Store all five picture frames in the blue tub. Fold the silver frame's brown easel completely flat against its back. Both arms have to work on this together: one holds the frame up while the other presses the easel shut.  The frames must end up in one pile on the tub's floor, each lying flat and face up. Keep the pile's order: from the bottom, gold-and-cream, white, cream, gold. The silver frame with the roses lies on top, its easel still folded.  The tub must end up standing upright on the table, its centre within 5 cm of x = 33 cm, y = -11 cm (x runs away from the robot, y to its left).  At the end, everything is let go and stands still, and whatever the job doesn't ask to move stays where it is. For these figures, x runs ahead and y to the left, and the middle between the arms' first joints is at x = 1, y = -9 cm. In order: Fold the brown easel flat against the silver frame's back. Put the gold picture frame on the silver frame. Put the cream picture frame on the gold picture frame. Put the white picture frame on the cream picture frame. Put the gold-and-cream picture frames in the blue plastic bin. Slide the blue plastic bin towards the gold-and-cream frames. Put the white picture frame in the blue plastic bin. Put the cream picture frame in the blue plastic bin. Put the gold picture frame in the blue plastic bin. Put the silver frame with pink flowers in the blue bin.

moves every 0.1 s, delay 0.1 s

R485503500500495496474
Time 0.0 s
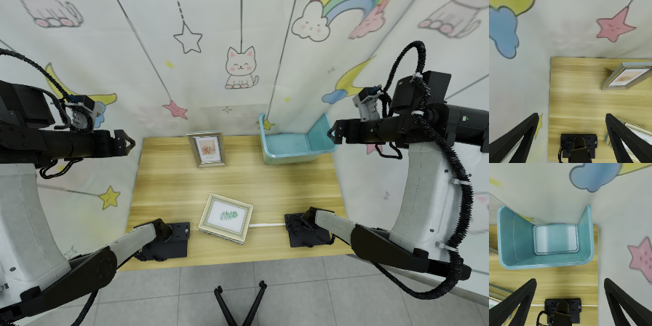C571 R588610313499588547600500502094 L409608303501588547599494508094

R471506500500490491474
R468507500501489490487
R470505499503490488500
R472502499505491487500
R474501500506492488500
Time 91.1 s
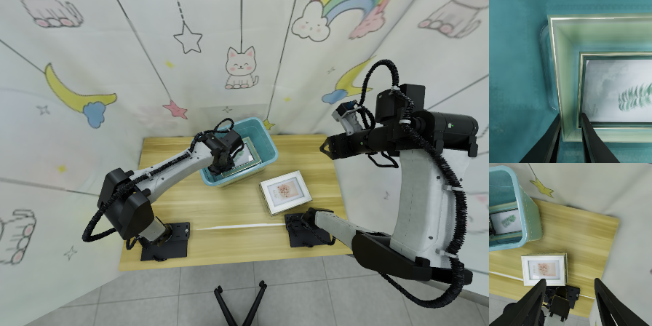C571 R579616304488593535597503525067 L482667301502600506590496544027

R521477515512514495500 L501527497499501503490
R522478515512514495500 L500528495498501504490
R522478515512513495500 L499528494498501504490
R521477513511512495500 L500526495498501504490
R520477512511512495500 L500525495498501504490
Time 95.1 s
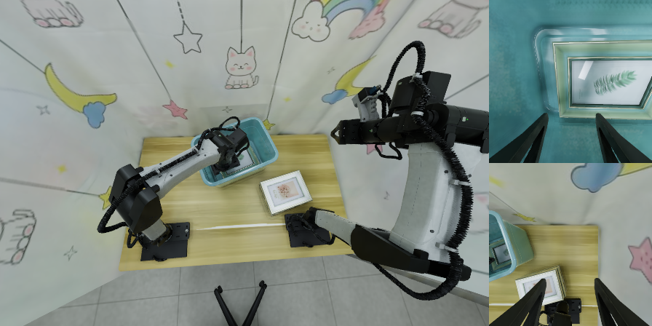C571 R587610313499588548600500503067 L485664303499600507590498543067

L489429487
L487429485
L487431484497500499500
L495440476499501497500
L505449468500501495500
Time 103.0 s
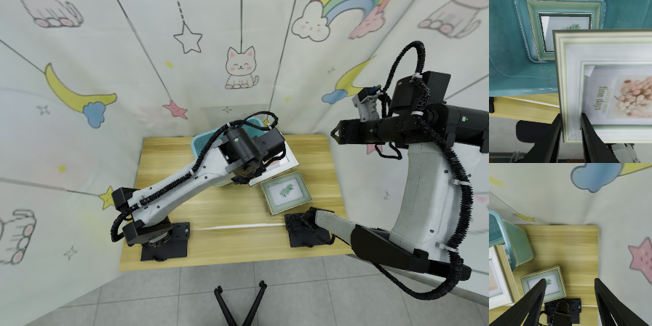C571 R587610313499588548600500503067 L507631287513599510589484542027

L454469523505502495490
L454469521505503495490
L455476520504503497490
L457484518502503499490
L464487512501503499490
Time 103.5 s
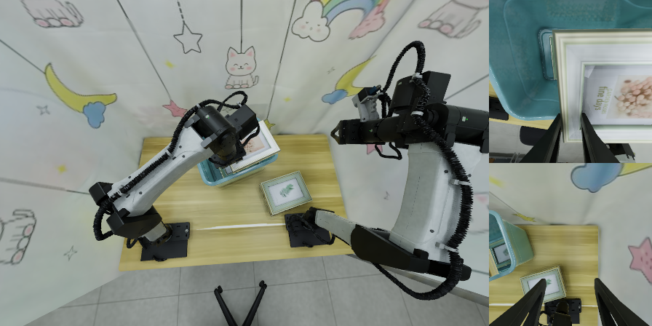C571 R587610313499588548600500503067 L492631300509599511589487544027

L475497504498503501490
L485506497495503503490
L491517494493503504490
L493526495492502505490
L495533496494502503490
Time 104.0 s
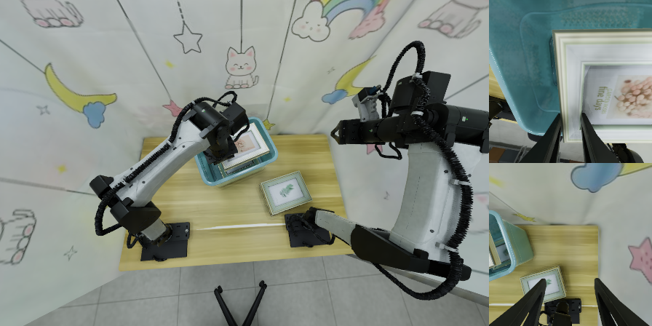C571 R587610313499588548600500503067 L485638302502600504590497544027

L498533500
L501518504503501495490
L504516507505501493490
L506517509506501491490
L505510508506501492490
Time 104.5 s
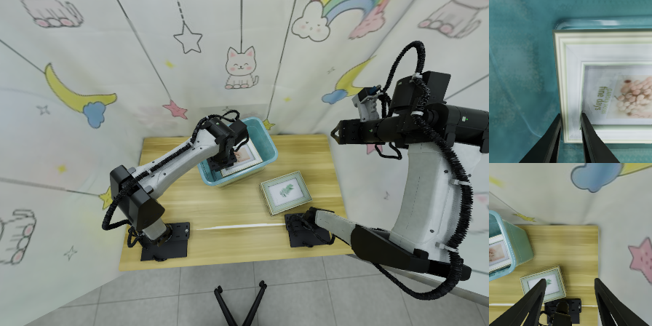C571 R587610313499588548600500503067 L482657299494600495590508544027

L505509508506501492490
L507507511507501491490
L506510509506501492490
L505501508505501492490
L506498509505501492490
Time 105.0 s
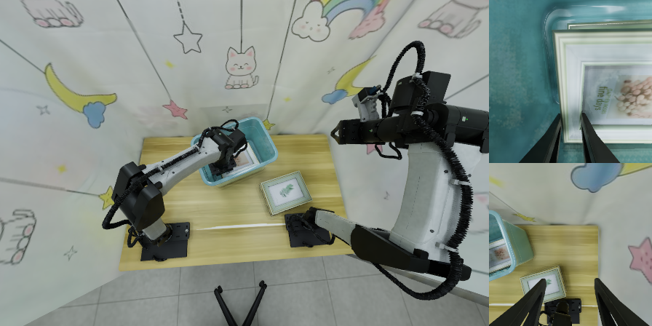C571 R587610313499588548600500503067 L482668299495600496590506544027

L504499507504501493490
L503501505503501494490
L502501504502501495490
L500500503502501496490
L499501501501501497490
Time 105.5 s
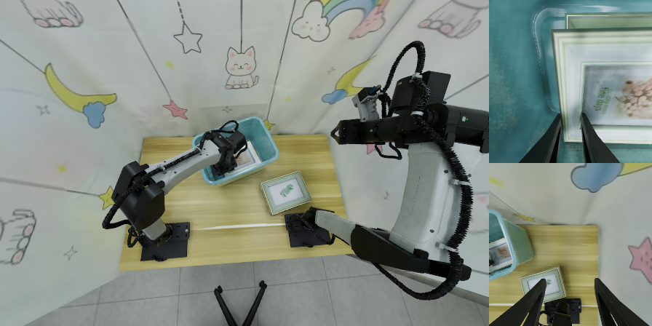C571 R587610313499588548600500503067 L484671301499600500590501544027

L497503500
L496504499
L494503498
L493502498
L493501497
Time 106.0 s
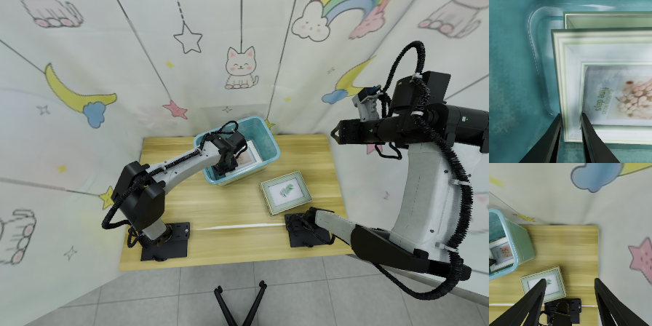C571 R587610313499588548600500503067 L485673302501600502590498544027

L493501497
L493501497
L493501497
L493501497
L493501497
L493501497
L493501497
L493501497
L493501497
L493501497
L493501497
L493500497498501500540
L493499497498501500540
L493497497498501500534
L497496499
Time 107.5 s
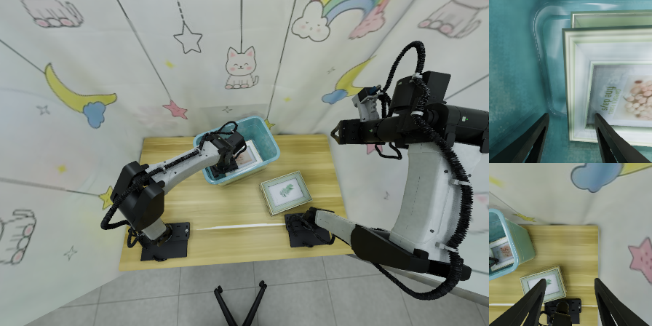C571 R587610313499588548600500503067 L483673301500600501590500544065

L499491500
L499485500
L499470500
L499454500
L499440500
L497434498
